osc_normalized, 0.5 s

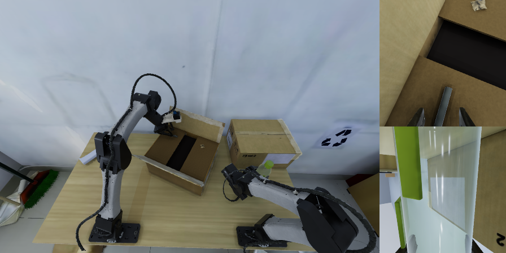R 239 -346 120, 56 -78 -27, 81 58 1, 53. L 418 101 191, -2 -61 -79, -100 1 1, 39. Camera -109 11 810, 68 0 -74, 2 -100 2

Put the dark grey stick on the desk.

[0.001, -0.001, -0.005, -0.003, 0.003, 0.001, 0.18, 0.000, 0.000, 0.000, 0.000, 0.000, 0.000, 0.14]
